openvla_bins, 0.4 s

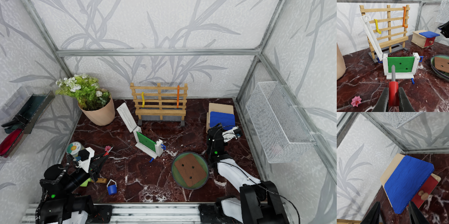R 275 83 854, 44 -50 75, 51 82 26, 37. L -279 194 708, 57 -49 66, 82 44 -38, 12. Camera 898, -1 -63 -78

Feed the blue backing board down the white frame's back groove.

124 138 140 168 133 168 105 128 128 128 128 128 128 0
